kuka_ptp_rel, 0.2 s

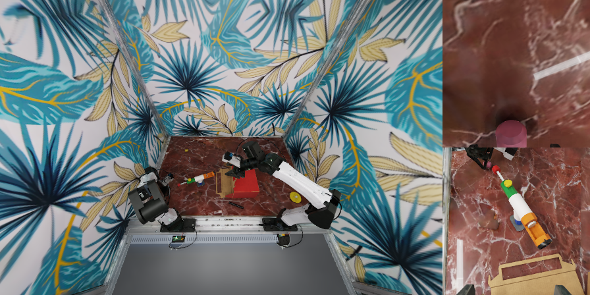R joints 45 81 84 -48 -25 -25, 222 15 295, 14 75 -64, 99 -17 1, 55. L joints 36 87 44 -47 1 60, 185 435 28, 0 1 -100, -41 -91 -1, 49. Camera -105 62 890, 63 -2 -78, -1 -100 2

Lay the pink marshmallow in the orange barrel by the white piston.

R: PTP_REL {A1 0.17, A2 -0.23, A3 -0.09, A4 0.15, A5 0.12, A6 0.35}
R: GRIP(55.6)
L: PTP_REL {A1 0.07, A2 0.60, A3 -0.76, A4 1.26, A5 0.00, A6 0.05}
L: GRIP(47.6)
